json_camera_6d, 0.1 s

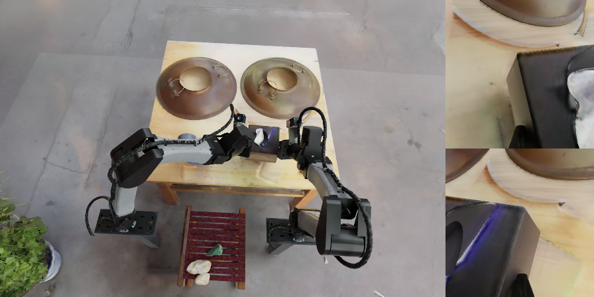R 218 -17 999, -32 -27 91, 94 -2 33, 0. L 85 -25 1007, 42 -20 88, 90 19 -39, 0. Camera 1437, 1 -47 -88
{"right": {"position": [0.218, -0.017, 0.999], "rotation": [0.068, -0.961, -0.267, 0.945, -0.024, 0.327], "gripper": 0.000}, "left": {"position": [0.085, -0.025, 1.007], "rotation": [0.084, -0.961, -0.263, 0.902, 0.185, -0.390], "gripper": 0.000}}

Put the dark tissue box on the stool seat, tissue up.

{"right": {"position": [0.186, 0.001, 0.982], "rotation": [0.066, -0.955, -0.289, 0.896, -0.070, 0.438], "gripper": 0.000}, "left": {"position": [0.105, -0.014, 0.974], "rotation": [0.048, -0.954, -0.295, 0.837, 0.200, -0.510], "gripper": 0.000}}
